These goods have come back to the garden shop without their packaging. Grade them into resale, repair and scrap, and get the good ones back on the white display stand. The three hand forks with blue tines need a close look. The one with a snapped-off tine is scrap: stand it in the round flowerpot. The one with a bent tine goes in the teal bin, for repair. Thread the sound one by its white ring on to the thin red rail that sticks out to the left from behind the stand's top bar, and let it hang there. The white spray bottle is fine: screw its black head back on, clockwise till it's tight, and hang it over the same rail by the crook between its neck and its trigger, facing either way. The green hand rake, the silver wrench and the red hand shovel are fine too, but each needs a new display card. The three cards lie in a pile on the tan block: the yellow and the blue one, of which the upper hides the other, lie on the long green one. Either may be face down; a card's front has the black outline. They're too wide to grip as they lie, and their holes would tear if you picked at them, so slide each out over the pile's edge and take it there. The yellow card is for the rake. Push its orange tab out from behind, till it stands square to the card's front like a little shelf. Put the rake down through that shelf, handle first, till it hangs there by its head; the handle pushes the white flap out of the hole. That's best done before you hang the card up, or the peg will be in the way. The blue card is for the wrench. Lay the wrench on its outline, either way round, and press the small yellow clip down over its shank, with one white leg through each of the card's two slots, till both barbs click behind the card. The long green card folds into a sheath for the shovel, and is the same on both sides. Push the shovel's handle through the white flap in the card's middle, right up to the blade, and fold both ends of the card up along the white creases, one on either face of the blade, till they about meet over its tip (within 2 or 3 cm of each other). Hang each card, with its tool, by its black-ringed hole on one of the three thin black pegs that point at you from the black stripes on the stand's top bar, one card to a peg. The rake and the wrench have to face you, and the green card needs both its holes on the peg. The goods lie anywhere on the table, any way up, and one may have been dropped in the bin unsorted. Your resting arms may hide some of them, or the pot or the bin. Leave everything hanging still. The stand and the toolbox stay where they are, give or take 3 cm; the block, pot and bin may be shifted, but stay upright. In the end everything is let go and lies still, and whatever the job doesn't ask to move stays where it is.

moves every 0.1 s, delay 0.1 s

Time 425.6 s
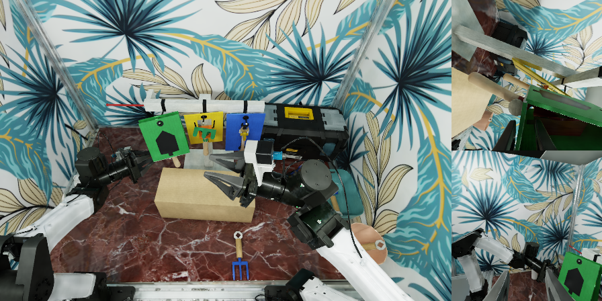C552 R497601317405479521523496597040 L452662372580506560485406529023

hold
L499500500499499500476
L499500500499499500476
L499499500500499500491
L499499503498498499495
L499499504
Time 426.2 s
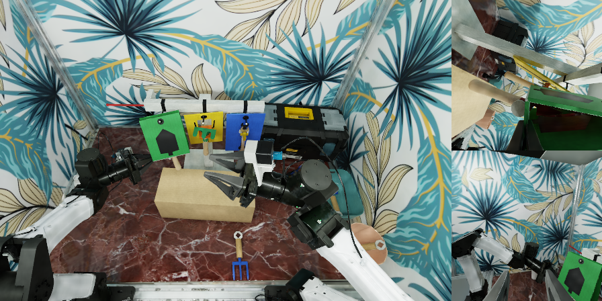C552 R497601317405479521523496597040 L452662371581506559486405528005

L499499504
L499499504
L499499504
L499499504
L499499503
L499499503
L499500503
L498500503
L498500503
L498500503
